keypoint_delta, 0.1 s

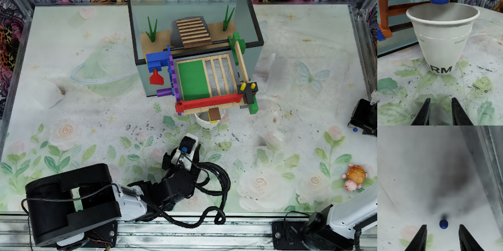R 475 818 291, 0 100 2, 86 1 -50, 41. L -1 806 233, 39 37 85, 91 1 -42, 28. Camera 844, -1 94 34, 100 2 0

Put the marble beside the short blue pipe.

R501515499501499495494500500 L500500500496500502504500498
